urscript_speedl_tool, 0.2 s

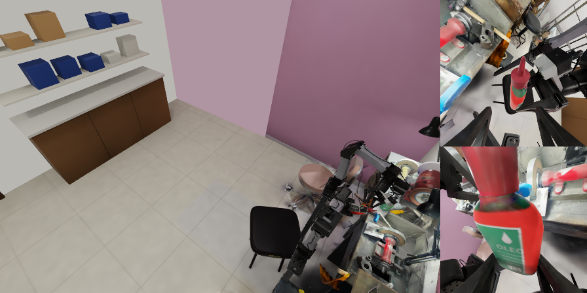R 828 1179 682, 81 58 4, -31 49 -82, 57. L 894 1111 683, -60 61 -52, -78 -58 23, 66. Camera 1348, 0 68 73, 100 0 0

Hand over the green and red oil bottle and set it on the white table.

speedl(in_tool([-0.001, 0.004, 0.005, -0.01, 0.00, 0.00]), a=5) # right
rq_move(129) # right
speedl(in_tool([-0.003, -0.001, 0.002, 0.00, 0.00, 0.00]), a=5) # left
rq_move(71) # left
